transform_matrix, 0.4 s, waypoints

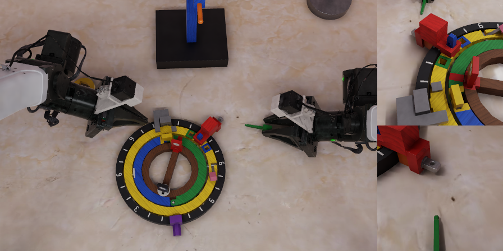R 337 -165 14, 19 85 -50, 98 -21 0, 26. L 333 92 59, -9 -86 -50, -100 9 1, 0. Camera -6 -1 845, 39 0 -92, 0 -100 0
right matrix: 0.107 0.977 0.186 0.337 0.489 -0.215 0.846 -0.165 0.866 0.001 -0.500 0.014; gripper: 0.026
left matrix: -0.035 -0.995 -0.089 0.333 -0.499 0.095 -0.862 0.092 0.866 0.014 -0.500 0.059; gripper: 0.000

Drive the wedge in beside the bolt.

right matrix: 0.107 0.977 0.186 0.336 0.489 -0.215 0.845 -0.165 0.866 0.000 -0.501 0.014; gripper: 0.000
left matrix: -0.040 -0.995 -0.094 0.333 -0.493 0.101 -0.864 0.091 0.869 0.012 -0.495 0.047
